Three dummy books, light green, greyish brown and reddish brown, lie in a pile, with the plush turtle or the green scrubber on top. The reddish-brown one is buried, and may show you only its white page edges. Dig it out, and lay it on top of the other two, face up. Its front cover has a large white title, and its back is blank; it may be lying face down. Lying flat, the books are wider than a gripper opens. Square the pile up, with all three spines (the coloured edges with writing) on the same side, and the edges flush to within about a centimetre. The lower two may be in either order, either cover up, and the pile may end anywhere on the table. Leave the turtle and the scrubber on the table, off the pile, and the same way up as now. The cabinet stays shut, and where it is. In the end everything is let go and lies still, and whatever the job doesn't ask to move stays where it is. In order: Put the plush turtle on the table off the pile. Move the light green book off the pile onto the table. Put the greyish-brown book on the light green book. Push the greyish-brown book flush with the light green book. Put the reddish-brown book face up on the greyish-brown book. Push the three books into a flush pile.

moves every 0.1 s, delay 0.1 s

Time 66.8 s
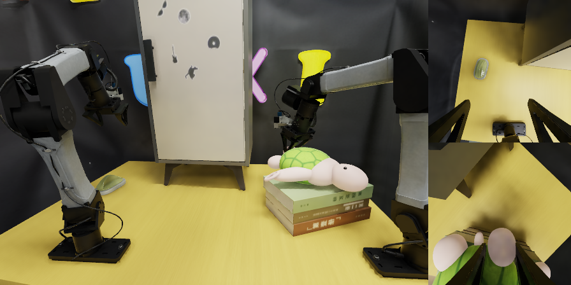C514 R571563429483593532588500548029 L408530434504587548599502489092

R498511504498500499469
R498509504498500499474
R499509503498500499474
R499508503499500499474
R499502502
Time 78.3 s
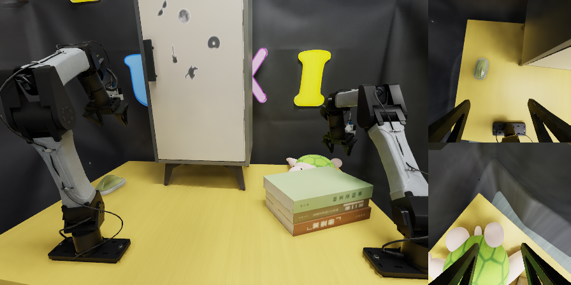C514 R639578459529595514551497414070 L408530434504587548599502489092

R497478468494479505500
R498486462492476506500
R501492461491475507500
R499495461491474508500
R496496463492474508500
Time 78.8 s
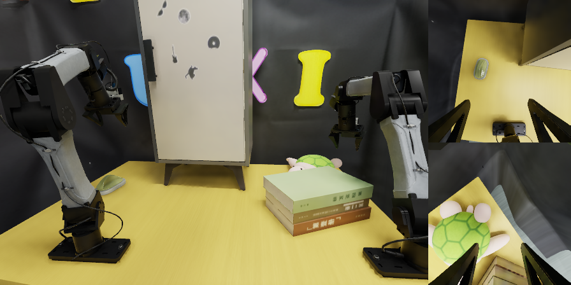C514 R639570445519597513572495431070 L408530434504587548599502489092

R494496464493473508505
R494496464494473509505
R493497465495473509500 L513504493500505500500
R492498466496473509500 L526508486500510500500
R492500477498480508500 L523506487501509500500
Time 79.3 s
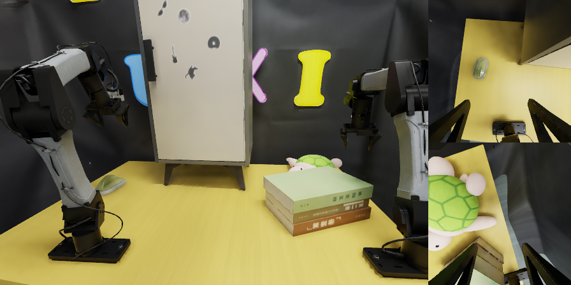C514 R638566430507599510592497460074 L413533432507589546598502483092

R492501480498482508500 L525504486503510500500
R492502479498483508500 L529506484503511500500
R492503476498482508500 L535509481501514499500
R491501475499482508500 L536509482501514499500
R490500475500481508500 L537510484502514499500
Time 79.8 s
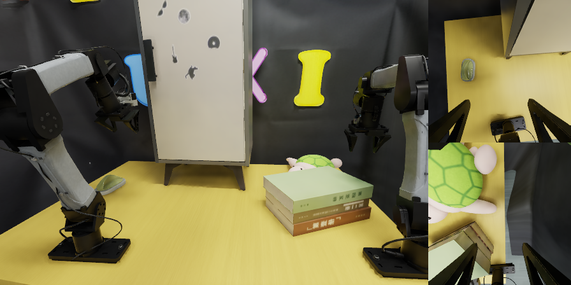C514 R637565422499600509598503480074 L426537425516588545593502463092

R490501477501482508500 L535510486501513499500
R490502477501481509506 L534511487501513499500
R489502476501481509506 L535511488501513499500
R489503478501482509500 L533511488501512499500
R488503479502482509500 L533511489501513499500
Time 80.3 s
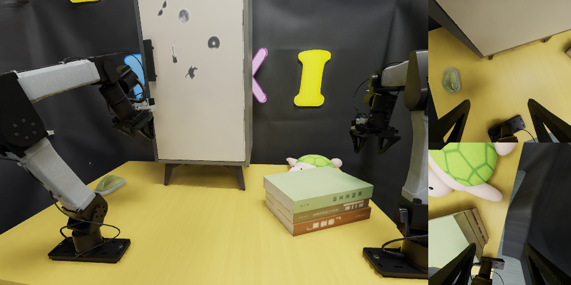C514 R635564414491599509600509502079 L442542420526588540582501443092

R487503479503481509500 L535511490501514499500
R487503480503482509500 L533510491501513499500
R486503480503482509500 L534511492500513499500
R486503480504482510500 L536514493499514500500
R486504481504483510500 L535515494499513500500
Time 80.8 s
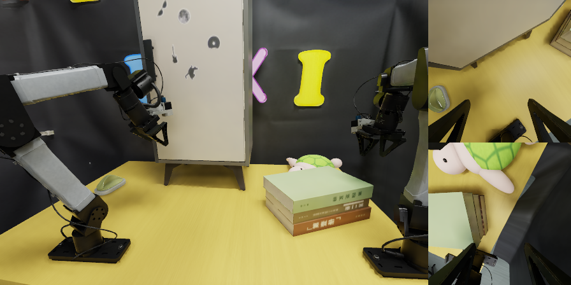C514 R632564407483598510596515522079 L455546416535587535569501428092

R486504482505483510500 L537516493499514500500
R485504482506482510500 L538515493499515500500
R485504483506483509500 L537514493499515500500
R484504484506483509505 L538515493499516501500
R483505484507483509505 L541514492499517500500
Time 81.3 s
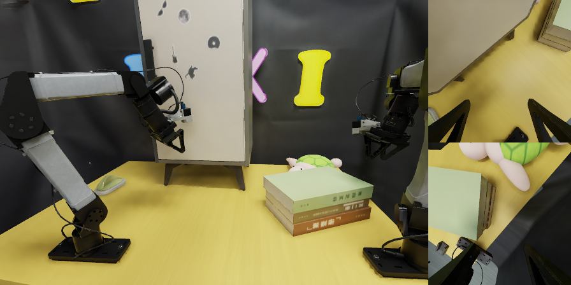C514 R629564399474596512588518544083 L472553414540588527553502415092

R484505484507484510500 L542514492499517500500
R484505485508484510500 L543511492500517499500
R484505486508484510500 L545507493500518498500
R483506487509484509500 L547504494501518497500
R483506488509484509500 L549500496501518495500
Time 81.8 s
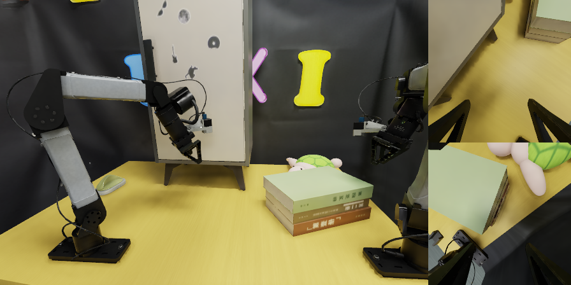C514 R625566393466593514577519561084 L486561412542589517536501407092

R483505488510485509500 L549499495501518495500
R483505489510485509500 L550499495501518495500
R482506490511485509500 L551500494501519496500
R482507492511485509500 L551500494501519496500
R482507493512486509500 L551500494501518495500
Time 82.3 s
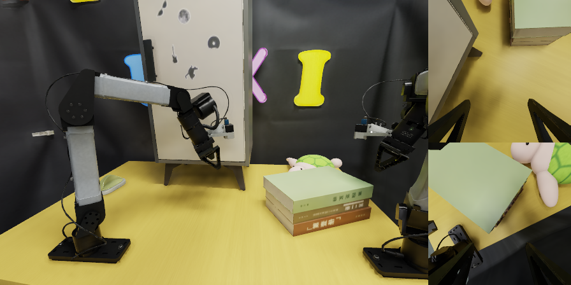C514 R621567388459589517563514576084 L504565410544589507516500401092

R483508495512486509506 L551500494501518495500
R483508497513487508506 L551500494501518495500
R483508498514487508500 L551500494501518495500
R484507499513489507500 L549501493500517496500
R486506500512490507500 L546500493500516497500
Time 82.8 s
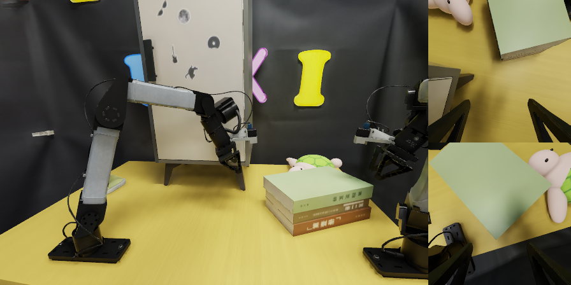C514 R616570385451585521548506587089 L523569409547588499497500400092

R488506501510492507500 L541500493500514497500
R490505501508494507500 L535499494500513496500
R492503502505497506500 L529498494499511496500
R493502502504499505500 L525497494499509496500
R494502502502500505500 L522497494499508497500
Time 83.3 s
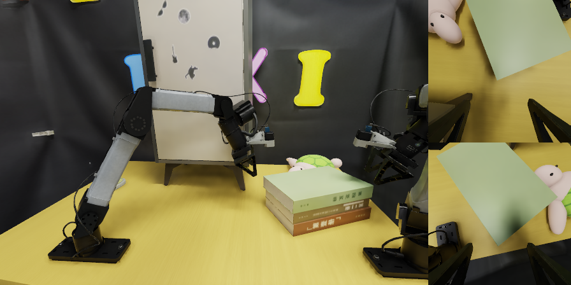C514 R615571385448582524540499591089 L534572409546588493484500401092

R494502501501501505500 L519496493499507497500
R494502502501501506500 L518497494499507497500
R495502502501501506500 L516497494499506497500
R496502502501501505500 L516497494499506497500
R498502501500501503500 L515498494499506497500
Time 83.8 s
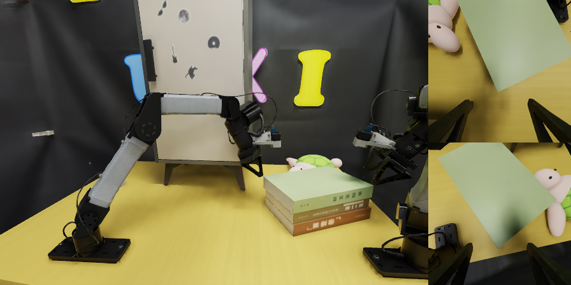C514 R613572386445580525540499591089 L540572408546588491479500402092

R499502500 L513498494499505497500
L510497494499504498500
L508496494499504498500
L508496495499504497500
L507496495499503497500
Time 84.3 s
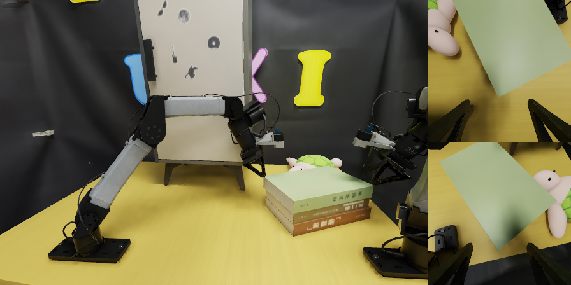C514 R613572386444579525541500591089 L541572408546588490478500403092

L506497495499503498500
L506497496499502498500
L504498497
L501500498
hold
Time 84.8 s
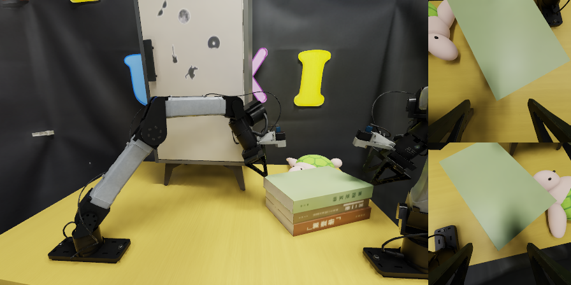C514 R613572386444579525541500591089 L543572407548587488475500403092

hold
hold
R500512497 L499511497
R501521496 L499519494
R500520494498500501500 L496522492500501501500
R499517496 L495515493
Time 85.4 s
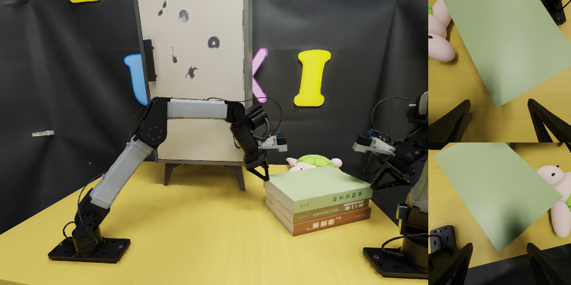C514 R613578385444579525542501591089 L544580405547587487474499403092

R499516499 L497507497
R499515499 L496504498
R499513499 L496501498
R498511499 L496499498
R498509499 L497498498
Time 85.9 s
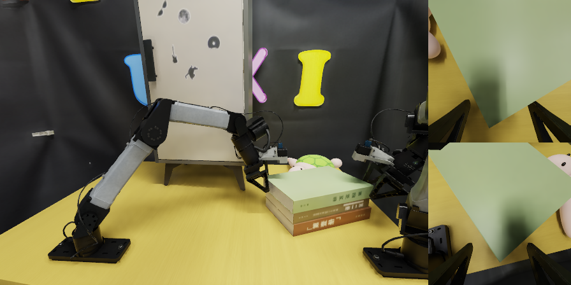C514 R613583385444579526542501591089 L544585405547587487474499403092

R498506499 L496496499
R499505501500499500494 L498495499501499499493
R499504504500499500494 L500495500501499499493
R498502504500499500491 L501494501501499499489
R498500504499499500494 L502493502501499499492
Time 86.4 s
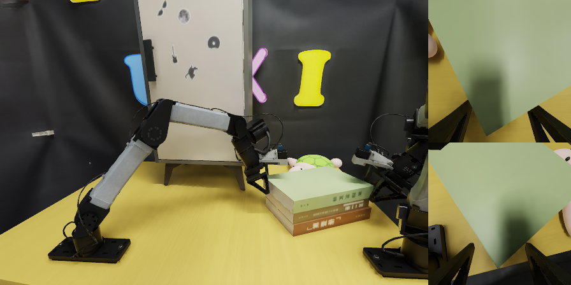C514 R614586386444579526542500591080 L544586405547587486474499404080

R497499503 L502493502
R497499503 L502493502
R498498503 L501496501
R499498502 L501496501
R499498502 L501496501
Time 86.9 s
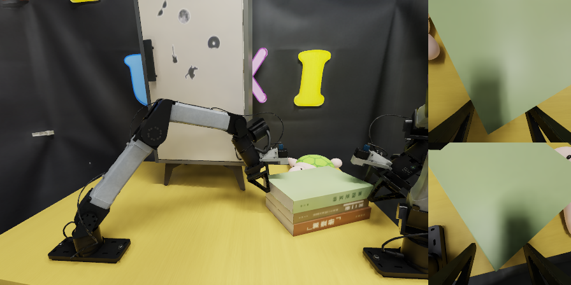C514 R613586386444579525542501591079 L545585405548587487473500404078

R499498502 L500497502
R499498502 L500499502
R500498502
R501498502
R501498502
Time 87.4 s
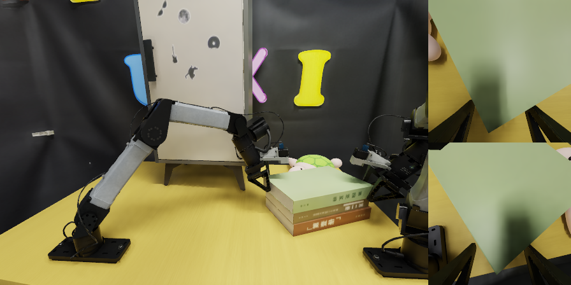C514 R613586386444579524542502591079 L545585405548587487473500404078

R502498502
R501499501
R501499501
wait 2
R498500501501500501493 L502499498500500499493
R496500502501500501493 L504499496499500499493
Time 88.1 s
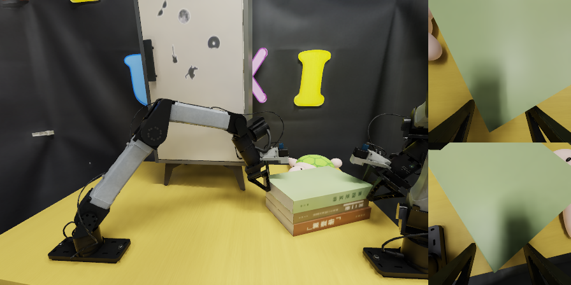C514 R613586387444579525541501591074 L545585405548587488474500403073

R493499503501500502486 L507498493499501498486
R490499503501500504486 L510497490499502497486
R489498503502501506486 L512496488498503496486
R487497501503501508486 L513495486497505495486
R484495500503500511487 L516492482496506492487
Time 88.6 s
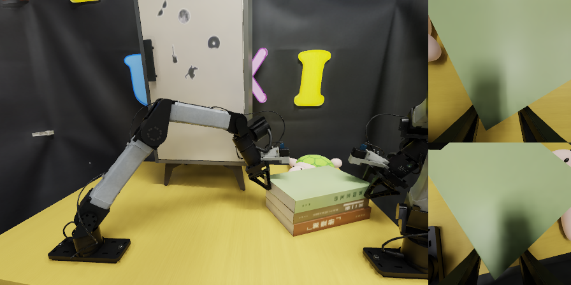C514 R614586388446580526542498591051 L544584404547587488474500403051

R480493498504500514492 L521489477495508490492
R477489499505499516495 L522484475494509488495
R476486499505499517500 L524479474494509487495
R475480500506499517500 L523471474494509487495
R474474502507499518506 L523463474494509486506
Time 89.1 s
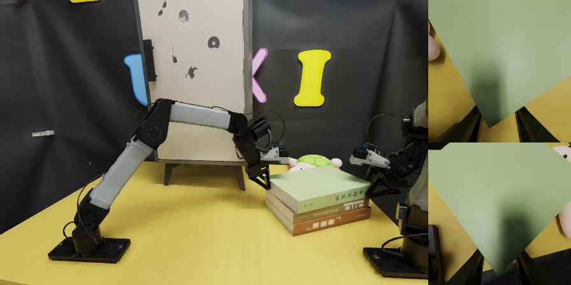C514 R614586388446580526542499591048 L544584404547587486474499404048

R465468503507499517500 L515458475495509486500
R457465503508498517500 L507454477496508485500
R443468501508497518500 L493457477496508485500
R432473499507496520500 L483457476496508484500
R435479497505497521500 L487459478496508483500
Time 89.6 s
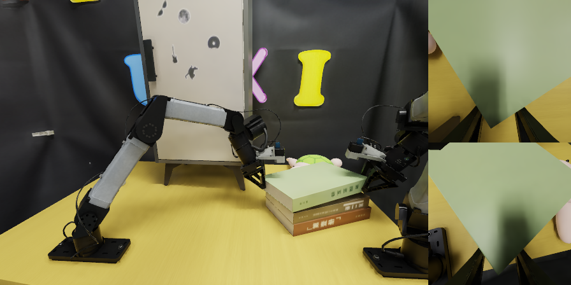C514 R607580388448581527539495592047 L537582403545588486474498404047

R433482492501497523500 L486462478496508483500
R430484490499497523500 L484464478495508483500
R434484488498496523500 L487465477495508484500
R434484485497496523500 L488464477495508483500
R432485484496495521500 L486466477495508482500
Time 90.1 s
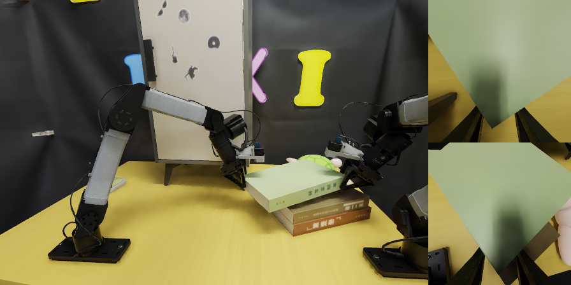C514 R590579389447580530538491592047 L519582403544589487475499403046

R436485483495495521500 L489466477494508482500
R437485481493495520500 L489465477494509481500
R436487480492494519500 L488467477494508481500
R441487480491494518500 L492467477494508481500
R441486479491494517500 L491467477494508481500
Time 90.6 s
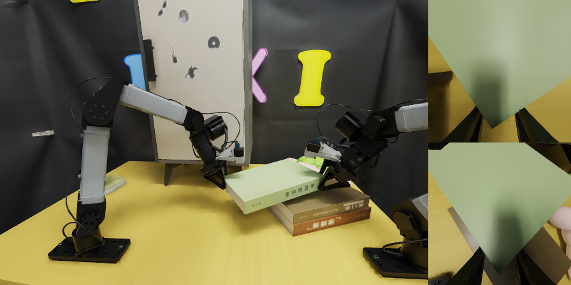C514 R574578388446578531539491592047 L503581403544589488476499403046

R438486480492494516500 L489469478494509480500
R442487481492493515500 L492469478494509480500
R442488481492493514500 L492470478494509480500
R439486483493493514500 L489470477494509480500
R442483484494493514500 L492469477495509480500
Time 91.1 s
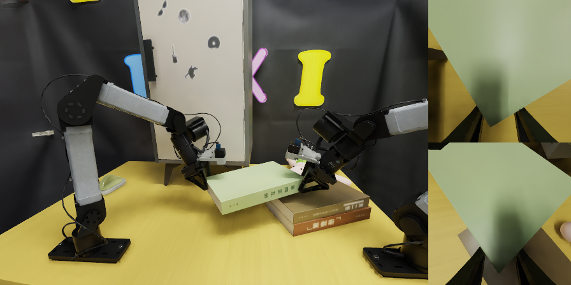C514 R558580386445578529541495591047 L488581402544589488477498403046

R442479486495493513500 L492469479495509479500
R438473490498493513500 L488472480495509479500
R439470492500492514500 L489476480494508481500
R439469492500493514500 L488478480495508481500
R436468492501493513500 L486480480495508481500
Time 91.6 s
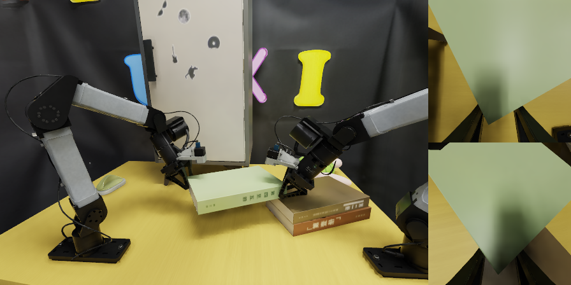C514 R544581385446580526542498591046 L473579402547588489478499402045

R438467493501493513500 L488481480495508481500
R438467494502493513500 L488481481496508481500
R435467494502493514500 L486483482496508480500
R439467495502493514500 L489484482496507480500
R442473495502494513500 L494491483496507480500
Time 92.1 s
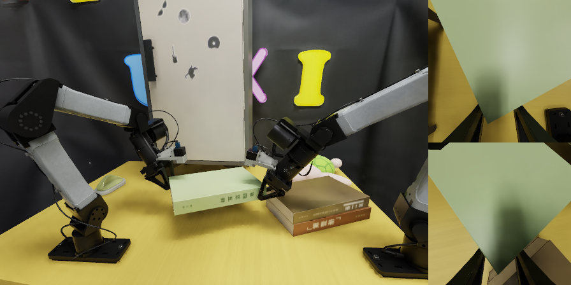C514 R530581384445580526541499591046 L459579401548587490480499402045

R443478495502494513500 L496498483497508480500
R450490495502494514500 L505511483496508481500
R459498496503494514500 L515519484496508481500
R466503497503494514500 L523524484496508480500
R469509494502493513500 L528525481493508479500
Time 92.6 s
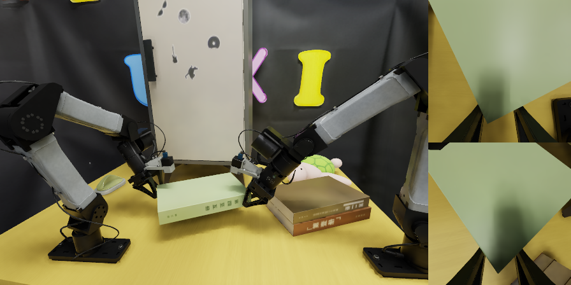C514 R521589386445578528542498591046 L451590403546589493479503402045

R471509492501492512500 L529519479491507478500
R472504492501492512500 L529514478491507478500
R476500491500493511500 L526507480492506480500
R481499491499493509500 L522504481493505483500
R484498490499493507500 L517501483494504486500
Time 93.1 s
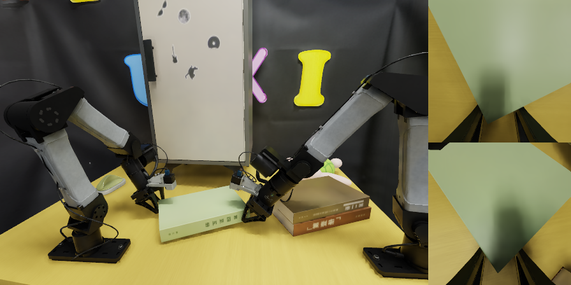C514 R521602386445578528543498590046 L450602403545589493479503402045

R487500489499494505500 L514501484494504487500
R488500489498494504500 L512501485495503489500
R490501489498494503514 L508503485495503490514
R491500489498495503500 L505503486496502492500
R493501490499495502496 L501504486496501494496
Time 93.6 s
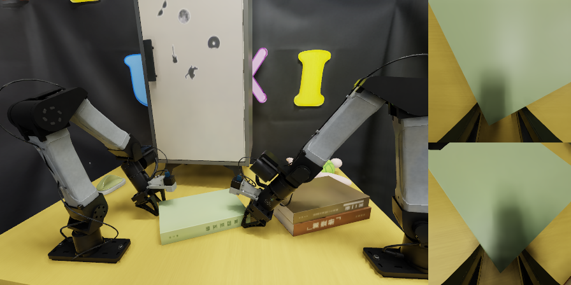C514 R520603384444579526541499591057 L451603402547588492478502403056

R497503492499497501489 L498506488496501496490
R496503492498496501494 L499504489497501496495
R499505490498496500508 L499504491497501496507
R502506490498497500508 L497504492498501497508
R504507491498497499505 L496505492498501498500
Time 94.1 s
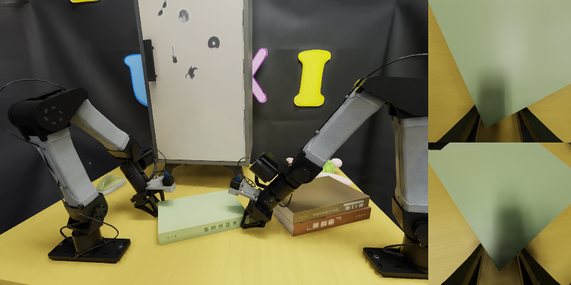C514 R519603384443578525540499592056 L450603402547588491479502402056

R506507493 L496505491498502498500
R506507494 L497505491498502498500
R506507494 L498505490498501498500
R506507494 L498504490497501498500
R506507494 L498504490497501498500
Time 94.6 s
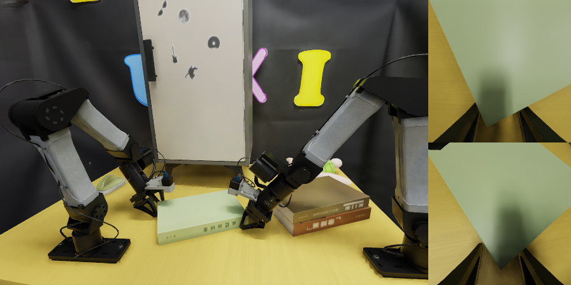C514 R519603383443578524540500592057 L449603403547588492478503402056

R506506495 L499504490497501498500
R504504497 L499504490497501498500
R502502500 L499503493
R502502500 L500501496
R502501500 L500501497
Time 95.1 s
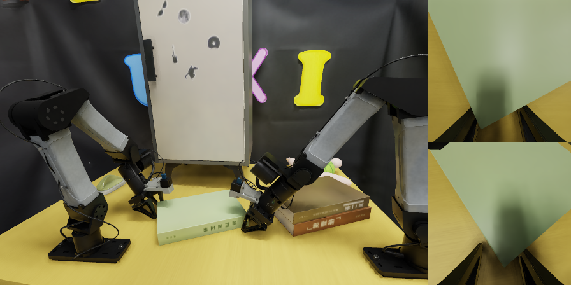C514 R520605382443579523538501592057 L449604401549587490477501403056

R502501500 L500501498
R502501500
R502501500
R502501500
R502501500
R502501500
R502501500
R501500500500501500509 L500499500500500500509
R501499500500501500509 L500498500500500500509
R501491501500501500516 L500490502501500500516
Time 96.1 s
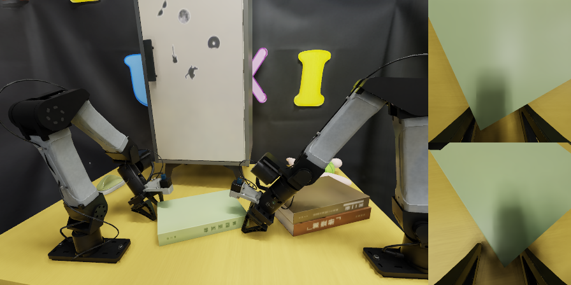C514 R521605382444579523538500593069 L449604400549587488477499403068

R501483503500501500512 L500482503501500500512
R500467507501501501515 L503467510504500500515
R496452512502502503510 L506454519507501499509
R500438515503501507508 L515450519509501498508
R508430519505502510500 L522453512508501498500
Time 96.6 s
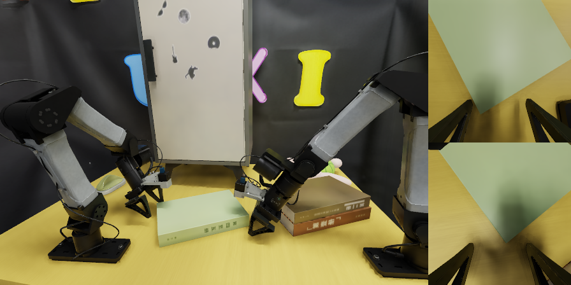C514 R528597380449584520538502592089 L450593398547587485476496403088

R518438518505502509500 L527462505506500498500
R521448515505501508500 L529469504505498499500
R524458511504499506500 L530473503504497499500
R516470509504499505500 L521478505503496500500
R519476507504498505500 L524479507504495500500
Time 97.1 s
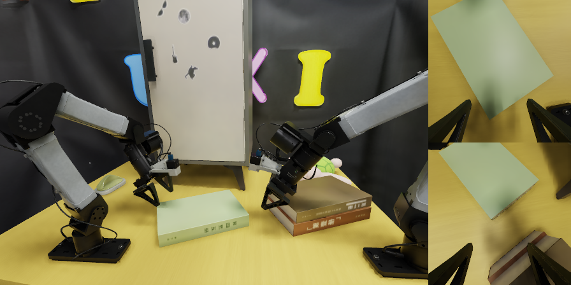C514 R538582383446581524541501591089 L459586396548586483472497404089

R528481505502498503500 L530479509505496500500
R536479505502499502500 L536478509505496499500
R522479505503498504500 L528482511504495499500
R522481504504498504500 L529484511503495500500
R529485503502498503500 L535483512503496500500
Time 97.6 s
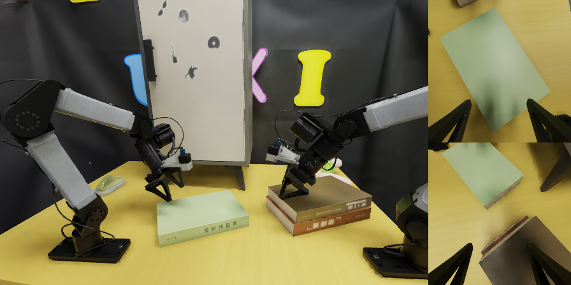C514 R552578383446581524542501591089 L470582395547587483472497404089

R536483504503498503500 L543481513504496499500
R522483505504497504500 L533483512504496499500
R522485503504496503500 L534485512504495499500
R529489502502496502500 L540485513504496499500
R536487504503497503500 L548484513505497498500
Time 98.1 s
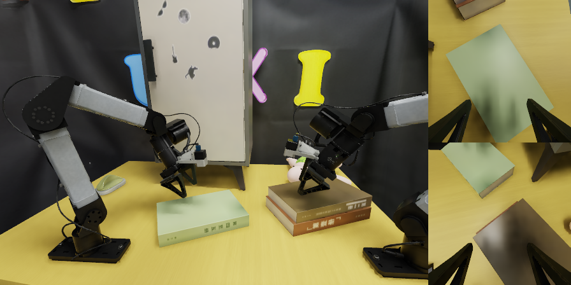C514 R566576384448582524544502590089 L482580396547587483472496404089

R521487504505495504500 L536485512505496498500
R519488503506494504500 L536486512504496498500
R525490502504494503500 L541486513504496498500
R533491503505496502500 L550486513504497498500
R520488505507494503500 L538487511504497498500
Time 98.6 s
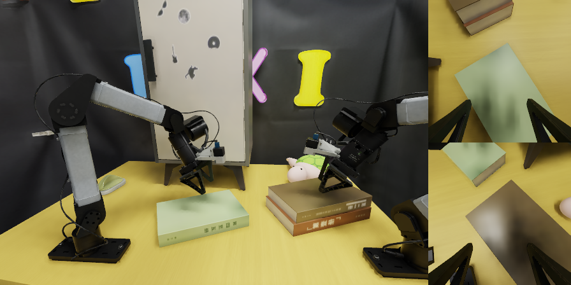C514 R580576383448582523547505588089 L496579397546587483472496404089

R518487506509493503500 L539488511505496498500
R523488506508494503500 L543488512505497498500
R530490508507495502500 L551488512505497497500
R520487511509493502500 L539489511504497497500
R519488513510492502500 L538490510504497498500
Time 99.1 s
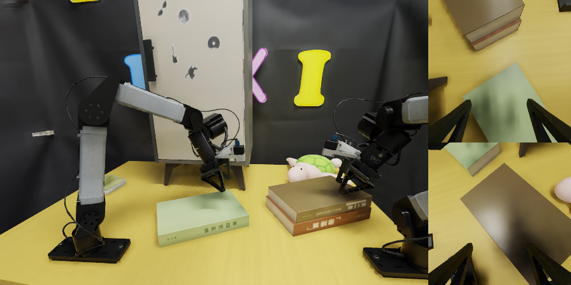C514 R592577382446582522546506589089 L512579399546587483472496404089

R524489513510494501500 L544490511504497497500
R531492513510495501500 L550491510504497498500
R522490513510495500500 L536493507503497499500
R522493513511494499500 L537494508504497499500
R523495512509495499500 L539494510504497498500
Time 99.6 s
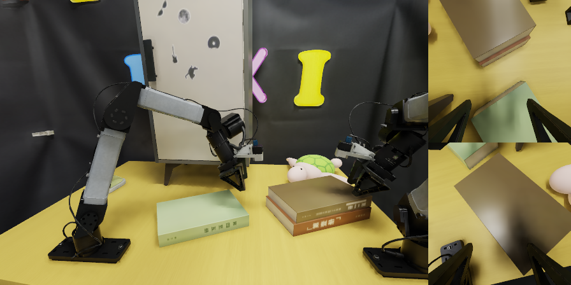C514 R601579383445580522544506589089 L526580401546587484472497404089

R525498512508497499500 L542495510504497498500
R523497511508497499500 L536496507503498499500
R516494511508497499500 L525494506503497498500
R514494510507497499500 L523492506504498497500
R514494511506498499500 L522491506504498498500
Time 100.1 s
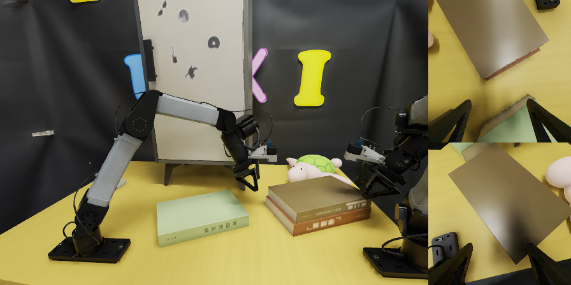C514 R607582383444580522543505590089 L535582402546587483472497404089

R515495511506499499500 L523492505504498498500
R514494510505500499500 L521495504504498498500
R514494510505500498500 L518494504503498498500
R513494510505500498500 L517494504503497498500
R513494510505500498500 L517493504503497498500
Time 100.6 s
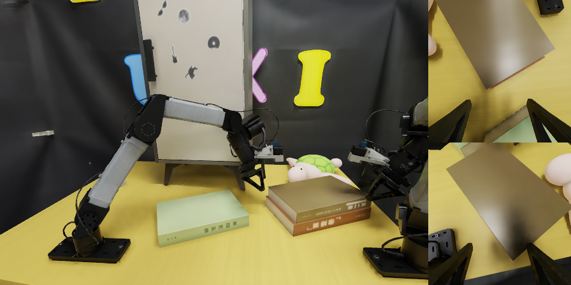C514 R610583383443579523542504591089 L540583403547587484472497404089

R514495510505500498500 L517493504503498498500
R513495510504500498500 L516493503504498499500
R512494510504500498500 L513493503504498499500
R511493511504500497500 L510492502504498498500
R510492510504501497500 L509492503503498498500
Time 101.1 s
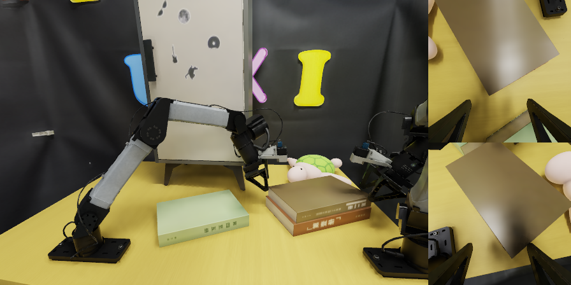C514 R611584383443579523541504591089 L543583403546587484472497404089

R510492510504501497500 L508492503503498498500
R510493510504501498500 L508492503503498498500
R508495507503501498500 L507493502503498498500
R504497504 L505496501
R502498503 L503498501
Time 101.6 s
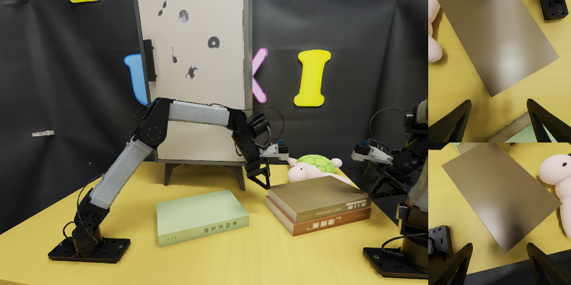C514 R613582385444579525542501591089 L544582403547587486473499404089

R501499502 L502498502
L502498502
L501498501
hold
hold
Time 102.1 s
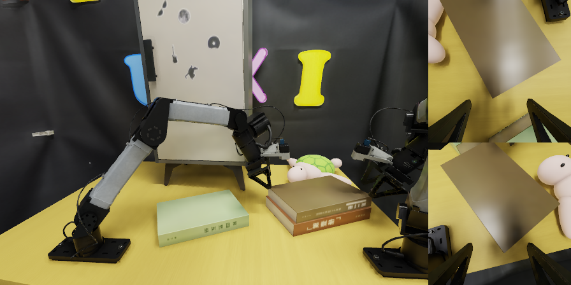C514 R613582385445579525542500591089 L545581404548587487474501404089

hold
R503499502500499500500 L501500500
R505499505 L503500500500499500500
R507504506500497500500 L505504500500498500500
R507510504500497500500 L504510499500497501500
R504519501 L503520498
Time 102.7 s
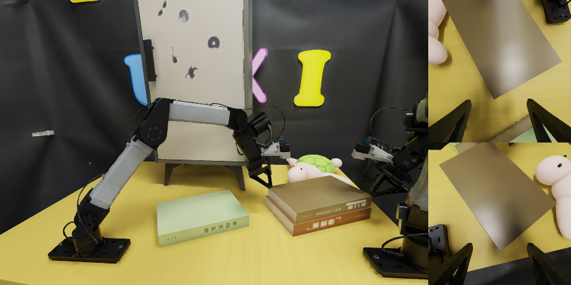C514 R615583387444579525541500591089 L547581405550586489475502403089

R501523499 L500527496
R496525494498498502500 L495533495498499504500
R494524491496499503500 L491534494497499506500
R494521491496499502500 L492530494498499505500
R494516491497499502500 L493525495498500504500
